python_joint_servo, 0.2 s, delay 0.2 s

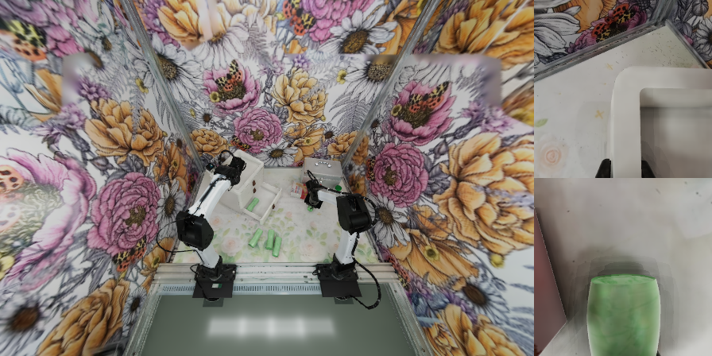R joints 12 112 67 -30 13 41, 397 -263 14, 30 -18 -94, -51 -86 1, 24. L joints -17 98 97 -69 -44 -71, 387 306 261, 44 59 -68, 85 -51 11, 17. Camera -128 55 901, 65 -1 -76, -1 -100 1
right.servo_j([0.204, 1.954, 1.171, -0.524, 0.235, 0.711])
right.gripper.move(0.024)
left.servo_j([-0.302, 1.708, 1.686, -1.207, -0.772, -1.237])
left.gripper.move(0.017)

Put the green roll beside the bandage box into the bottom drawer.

right.servo_j([0.191, 1.844, 1.276, -0.739, 0.186, 0.702])
right.gripper.move(0.010)
left.gripper.move(0.003)
